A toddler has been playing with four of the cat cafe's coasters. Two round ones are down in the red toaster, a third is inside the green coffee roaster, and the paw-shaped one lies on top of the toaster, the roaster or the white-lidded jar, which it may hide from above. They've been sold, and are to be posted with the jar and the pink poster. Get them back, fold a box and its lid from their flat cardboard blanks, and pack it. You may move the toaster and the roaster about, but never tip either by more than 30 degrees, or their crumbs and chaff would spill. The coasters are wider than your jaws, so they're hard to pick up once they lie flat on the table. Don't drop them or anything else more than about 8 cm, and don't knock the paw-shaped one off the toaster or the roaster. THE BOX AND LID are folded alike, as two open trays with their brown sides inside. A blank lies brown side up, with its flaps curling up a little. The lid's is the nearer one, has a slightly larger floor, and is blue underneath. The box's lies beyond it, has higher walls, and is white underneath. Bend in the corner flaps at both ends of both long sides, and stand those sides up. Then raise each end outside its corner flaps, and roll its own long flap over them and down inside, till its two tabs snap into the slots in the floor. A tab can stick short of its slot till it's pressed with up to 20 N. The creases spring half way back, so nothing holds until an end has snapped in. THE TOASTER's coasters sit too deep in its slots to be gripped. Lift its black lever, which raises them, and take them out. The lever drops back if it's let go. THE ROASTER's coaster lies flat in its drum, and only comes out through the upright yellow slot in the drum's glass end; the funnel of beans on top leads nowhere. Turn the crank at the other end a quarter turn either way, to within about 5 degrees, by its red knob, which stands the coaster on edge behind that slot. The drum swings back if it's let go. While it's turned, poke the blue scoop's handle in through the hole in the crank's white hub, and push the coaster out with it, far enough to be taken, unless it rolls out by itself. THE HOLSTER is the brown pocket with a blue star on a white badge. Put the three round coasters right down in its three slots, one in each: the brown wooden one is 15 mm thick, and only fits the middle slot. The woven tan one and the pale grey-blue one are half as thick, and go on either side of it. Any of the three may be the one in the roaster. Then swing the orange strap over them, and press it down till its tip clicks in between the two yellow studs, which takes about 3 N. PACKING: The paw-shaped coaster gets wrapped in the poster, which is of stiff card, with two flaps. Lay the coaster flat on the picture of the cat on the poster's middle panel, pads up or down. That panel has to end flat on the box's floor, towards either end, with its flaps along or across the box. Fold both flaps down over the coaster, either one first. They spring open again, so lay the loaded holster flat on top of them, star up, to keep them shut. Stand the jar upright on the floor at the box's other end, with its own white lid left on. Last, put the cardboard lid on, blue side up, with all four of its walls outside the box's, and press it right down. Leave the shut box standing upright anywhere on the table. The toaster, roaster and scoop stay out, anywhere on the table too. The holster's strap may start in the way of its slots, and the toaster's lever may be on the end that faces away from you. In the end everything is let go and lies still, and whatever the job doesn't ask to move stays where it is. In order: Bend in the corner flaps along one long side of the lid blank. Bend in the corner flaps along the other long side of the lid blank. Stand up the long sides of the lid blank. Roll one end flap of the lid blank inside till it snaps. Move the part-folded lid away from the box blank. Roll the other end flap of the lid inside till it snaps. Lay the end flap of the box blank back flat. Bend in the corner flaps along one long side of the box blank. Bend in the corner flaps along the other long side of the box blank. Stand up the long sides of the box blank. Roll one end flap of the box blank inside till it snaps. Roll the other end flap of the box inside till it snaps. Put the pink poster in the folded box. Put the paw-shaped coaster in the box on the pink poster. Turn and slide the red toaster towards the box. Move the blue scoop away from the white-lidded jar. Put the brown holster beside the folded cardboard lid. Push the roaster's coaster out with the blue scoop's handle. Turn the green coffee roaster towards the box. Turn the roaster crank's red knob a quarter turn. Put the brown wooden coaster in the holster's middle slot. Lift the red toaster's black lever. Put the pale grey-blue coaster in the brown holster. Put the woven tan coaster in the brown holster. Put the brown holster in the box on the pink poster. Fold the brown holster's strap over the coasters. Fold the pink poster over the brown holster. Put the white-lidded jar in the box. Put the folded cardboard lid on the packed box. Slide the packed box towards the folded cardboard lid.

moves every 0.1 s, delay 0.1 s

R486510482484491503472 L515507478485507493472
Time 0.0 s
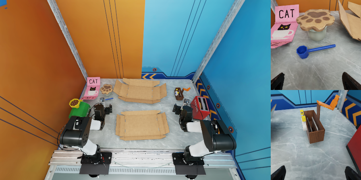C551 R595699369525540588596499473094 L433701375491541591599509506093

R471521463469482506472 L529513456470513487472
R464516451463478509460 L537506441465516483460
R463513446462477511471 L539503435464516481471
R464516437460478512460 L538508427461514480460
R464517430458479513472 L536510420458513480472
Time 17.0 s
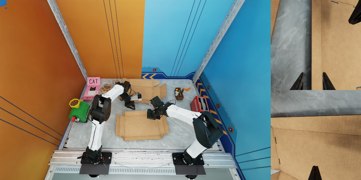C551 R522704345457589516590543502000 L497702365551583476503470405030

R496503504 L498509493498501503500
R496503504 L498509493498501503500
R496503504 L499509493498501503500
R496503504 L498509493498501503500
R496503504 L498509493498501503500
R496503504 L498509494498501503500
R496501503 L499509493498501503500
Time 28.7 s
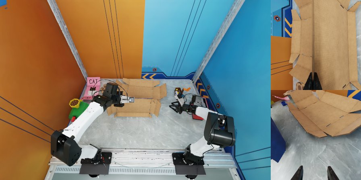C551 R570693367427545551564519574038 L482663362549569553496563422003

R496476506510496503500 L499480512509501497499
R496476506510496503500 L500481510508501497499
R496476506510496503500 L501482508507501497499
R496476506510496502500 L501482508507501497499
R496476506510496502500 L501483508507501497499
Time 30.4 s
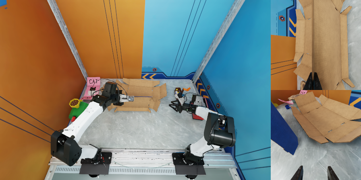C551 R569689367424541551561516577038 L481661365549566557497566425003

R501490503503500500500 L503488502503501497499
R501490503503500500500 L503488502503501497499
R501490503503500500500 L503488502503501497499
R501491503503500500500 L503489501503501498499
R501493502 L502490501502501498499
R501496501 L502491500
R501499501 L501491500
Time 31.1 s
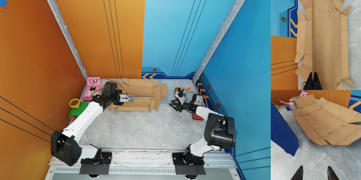C551 R569687368424539552561514578038 L481660365550565557497567426003

R501499501 L501492500
R501499501 L501492500
R501499501 L501492500
R501499501 L501492500
R502499501 L501493500
R501499501 L500495500
R501499501 L500498499
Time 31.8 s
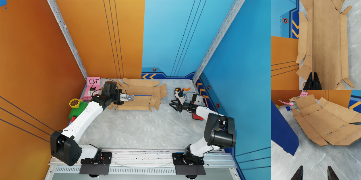C551 R569687368424539552561514578038 L482659366551564557497568427003

hold
R501499501
R501499501
R495503503502500500500 L500503502496500500499
R488506505503499500500 L500505504493500500499
R482511506504498501500 L500509507489500501499
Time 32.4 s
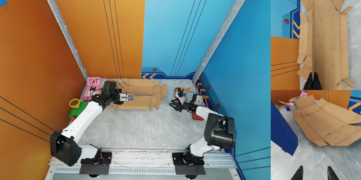C551 R568686369424538553561512579038 L482657366552563558498569427003

R479518504503498501500 L500518507485500501499
R480525504501499502500 L500530505487500502499
R481526505501500501500 L499536502490500502499
R482525507501500501500 L500537505496500502499
R482523508502500501500 L499539510501500501499
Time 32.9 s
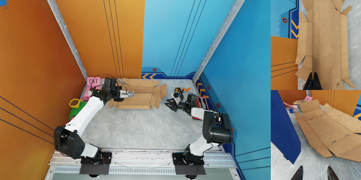C551 R560689371420533551556506583038 L482658370552566554498564423003

R489519506 L499538513508500501499
R495517502 L500532513514499501499
R500514501498503499500 L500527510517499501499
R501515499497503499500 L500524506518499501499
R501517498495503499500 L499522505519498502499
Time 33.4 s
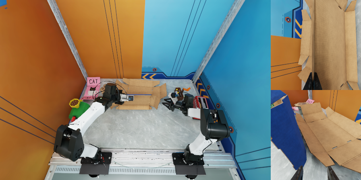C551 R556690373419529551554502584038 L482667373553556563499575434003

R501518497495503499500 L500521503520498502499
R501518497494503499500 L500520501520498502499
R501518497494503499500 L499518500520498502499
R501518497494503499500 L499515500519498502499
R501518497494503499500 L499514499520497502499
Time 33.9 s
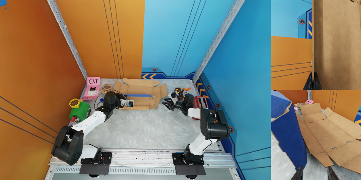C551 R556690374419528552554502584038 L482671374554536576499591458003

R501518497495503499500 L499514499520497502499
R500518496495503499500 L498514500521497502499
R500518496494502499500 L498513501521497501499
R501518497494502499500 L498512499521497501499
R500517497494502499500 L497511498514497501499
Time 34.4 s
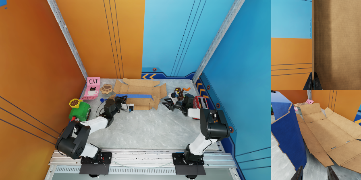C551 R556690374419528552555502584038 L482672375554513583500599484003

R500517497494502499500 L497509497507497501499
R500517497494502499500 L497509497502497501499
R501517497494502499500 L497511497500497501499
R500517497494502499500 L497515497498497501499
R500517497495502499500 L498517497497497501499
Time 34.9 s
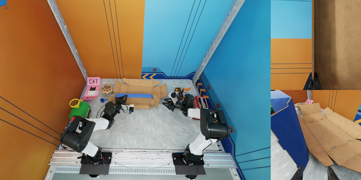C551 R556690374420529552555502584038 L482671375554503584501600496003

R500516497495502499500 L498518497496497501499
R500516496495502499500 L497519497496497502499
R500515497495502499500 L497519498496497502499
R500515496495502499500 L497519498496497502499
R500514497495502499500 L497519498496497502499
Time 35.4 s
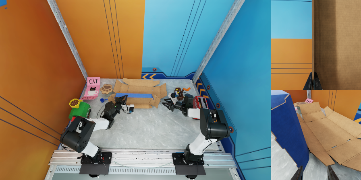C551 R556691374420529552555502583038 L483670375554502584501600497003

R500514497495501499500 L497519498496497502499
R500514496495501499500 L497519498496497502499
R500513496495501500500 L497519498495498502499
R500513497495501500500 L497519499495498501499
R500513497496501499500 L497518499494498501499
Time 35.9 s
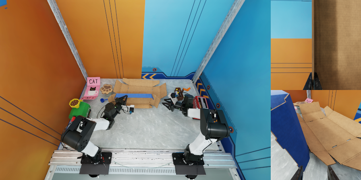C551 R556691374420529552555502583038 L483670374554500584501600499003

R500513497496501499500 L497518500494498502499
R500513497495501499500 L497517499493499502499
R500513497495501500500 L497517499493499502499
R500513497495501500500 L497517499493499502499
R500513497496501499500 L498517499493499502499
R500513497496501499500 L497517499493499502499
R500513497496501499500 L497517499493499502499
R500513497496501500500 L497517499493499502499
R500513497496501500500 L498517499493499502499
R500512497496501499500 L497517499493499502499
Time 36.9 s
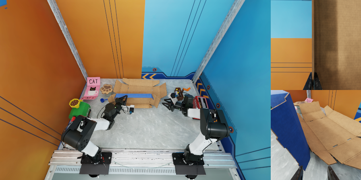C551 R556691374420530552555503583038 L482671374553500585501600499003

R500509497497501499500 L497517499493499502499
R500509498497501499500 L497517499493499502499
R500508498497501500500 L498517499493499502499
R500508497497501500500 L498517499493499502499
R500508497497501500500 L498515499494499501499
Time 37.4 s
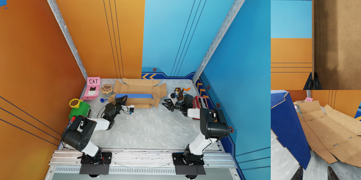C551 R556692373420530552555504583038 L482671374553501585501600498003

R500508498497501500500 L498513500495499501499
R500508497 L498512500495499501499
R500508498 L498511500496499501499
R500508497497501500500 L498511500496499501499
R500508498 L498511500496499501499
R500508498 L498511500496499501499
R500508498 L498511500496499501499
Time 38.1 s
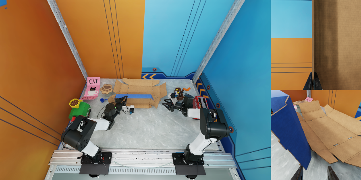C551 R556692373420530552555504583038 L482672374553502585500600497003

R500508498497501499500 L499510500496499501499
R500508497 L499509501496499501499
R500508498 L499507501497499500499
R500508497 L499506501
R500508497 L499506501
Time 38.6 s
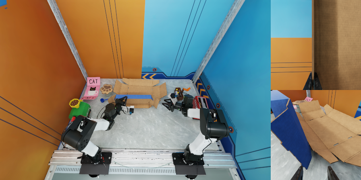C551 R556692374420530552556504583038 L482673374553504585500600496003

R500508497 L499505501
R500508497 L499505501
R500507497 L500504500
R500507497 L500504500
R500505498 L500504500
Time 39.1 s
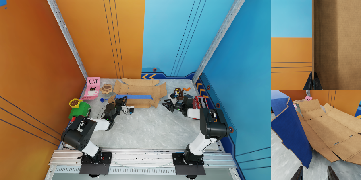C551 R556693373421531552556505583038 L482674374552504585500600495003

R500503499 L499504500
R500503499 L499504500
R500503499 L500504500
R500503499 L500504500
R500503499 L500504501
R499504511500501496500 L500504507498501501499
R499504523501502492500 L501505513
R495498531504502492500 L502502517
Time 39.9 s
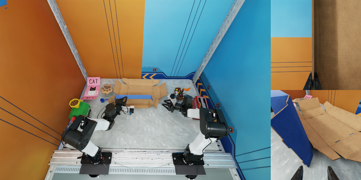C551 R556695374421533552557506582038 L482675374552505585500600495003

R493489534508503494500 L502499520
R488491523507502497500 L501499513
R484496514505502499500 L501499506
R482494504505502500500 L500499503
R481490497505502501500 L500499502
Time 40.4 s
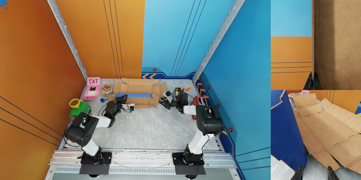C551 R551696380424537553557500582038 L482675378551505586500600494003

R482490491504503501500 L501499502
R482486489505503501500 L501499502
R481482491506503501500 L501499502
R479481493506502502500 L500499502
R476482500506502502500 L501499502
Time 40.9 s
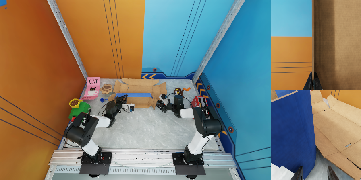C551 R543699374425539553558502582038 L482675378551505586500600494003

R473481506506502503500 L501499502
R472481511506502503500 L501499502
R473481515506502503500 L501499502
R477482521506505503500 L501499502
R480481525507508503500 L502499501
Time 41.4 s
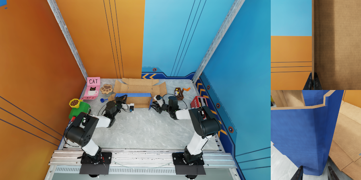C551 R532699373425540553558502582038 L481675379551505586500600494003

R487480523507514503500 L504499500
R493478521507520504500 L505499499
R495479519507522504494 L506499499
R497480517507523504494 L506499498501503500499
R498480516507523504493 L507499498501503500499
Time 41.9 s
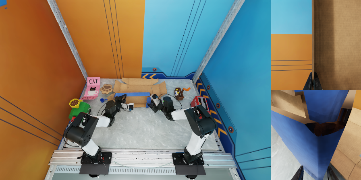C551 R527699377435541564570500571035 L480675380549506587500600493003

R498480514507523505500 L507499497501503500499
R498480513506523505500 L507499497501504500499
R499481512506522505500 L508499497501504500499
R500482512505522504495 L508499497501504500499
R501483512505522504495 L508499497501504500499
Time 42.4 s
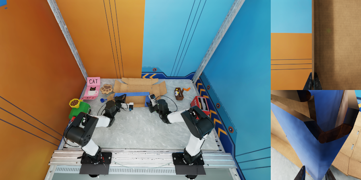C551 R526699379453541579586498552030 L479675380548506587500600493003

R501484512505522504495 L508499497501504500499
R500485512505522504500 L508499497501504501499
R500485512505522504495 L508499497501504500499
R501485512504522504500 L508499497501504500499
R502486512504522504505 L508499497501504500499
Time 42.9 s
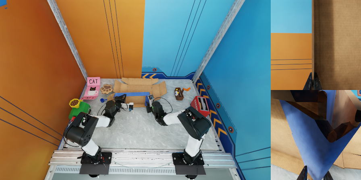C551 R526699379474540588595497530025 L480675380548506587500600493003

R502486512504522504500 L508499497501504500499
R503486512505522504505 L508499497500504500499
R504486512505522504500 L508499497500504500499
R504485512505520504505 L508499497500504500499
R502484513505518504500 L508499497500504500499
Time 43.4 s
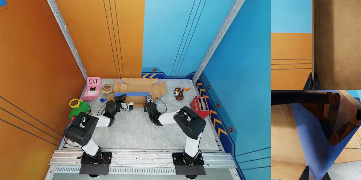C551 R526699380495539592600496508020 L479675380548506588500600494003

R501482512505513505500 L508499496500504500499
R500481512505508505500 L508499496500505500499
R501480510506505505490 L509499496500505500499
R500478510507503505482 L509499495500505500499
R502479507506503505485 L509499495500505500499
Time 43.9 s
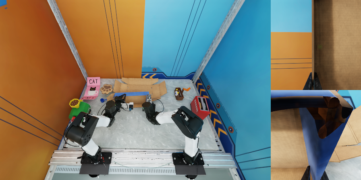C551 R526699381503539592600497498013 L479675381547506588500600494003

R503480505506502504489 L510498495500506500499
R504481503506502503489 L510499495500506500499
R506482501505502503489 L510498495500506500499
R508483499505502502490 L510498495500506500499
R507483500505502502490 L509498495500505500499
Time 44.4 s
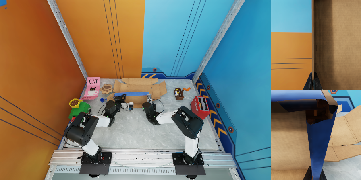C551 R526699380503538592600498498011 L479675381548506588500600494003

R506483502505502502490 L508498496500504500499
R505482504505502502490 L507498497500504500499
R504483504505502502490 L507498497500504500499
R504483504505502502490 L507498497500504500499
R504483504505502502490 L506498497500504500499
R504483504504502502490 L506498497500504500499
R504483504504502502490 L506498497500503500499
R504482504504502502490 L506499497500503500499
R504483504504502502490 L506498497500503500499
R504483504504502502490 L506498497500503500499
R504483504504502502490 L506498497500504500499
R504483504504502502490 L506499497500503500499
R504483504504502502490 L506498497500503500499
R503483504504502502490 L506498497500503500499
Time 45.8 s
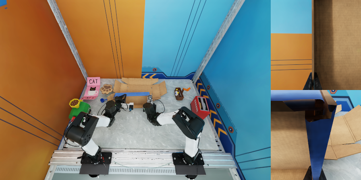C551 R527699379502538592600498498011 L480675380549506587500600494003

R503484505505502502490 L506499497500503500499
R502485505505502503490 L505499497500503501499
R501485505505502503490 L505499497501503501499
R501485505505502503490 L505499497500503501534
R501485505505502503490 L505499497501503501534
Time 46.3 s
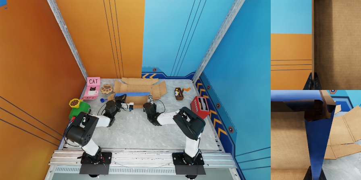C551 R527698379503538592600497498009 L480675380550506587500600493008

R501487505504502503492 L503497498502501501522
R500490504504501503492 L496490502504498500500
R499491504503501503492 L494487503505497499500
R499491504503501503492 L494487504505497499500
R499491504503501503492 L487486493505496499500
R499491504503501503492 L481486482505496499500
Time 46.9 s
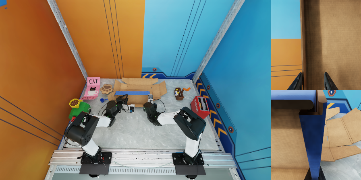C551 R528697380503537593600497498009 L483678378554510584498599489035

R499491504503501503492 L476485471505496499500
R499491503503501503492 L473484468505496499500
R502487501496500503492 L471479477497492491500
R505482498488500502492 L468478485488487484500
R509481495481499502492 L467482488479483479500
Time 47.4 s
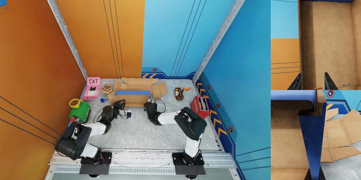C551 R529695380504538592600497496009 L478678366555514582500599484035

R509485491477498502492 L464491488472481477500
R513501484472497500492 L462499490467480476500
R516514478468496498492 L462499491466479475500
R519521473467495498492 L464498490466479475500
R521520470467496499492 L467498486466480475500
